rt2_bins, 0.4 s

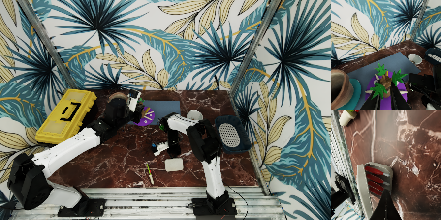R 227 -122 26, -47 -4 -88, 88 9 -47, 0. L 393 46 273, 81 -47 -36, -50 -87 -1, 15. Camera -115 -56 882, 62 -2 -78, -1 -100 2

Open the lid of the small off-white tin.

0 118 128 126 125 136 132 255 128 128 128 128 128 128 255
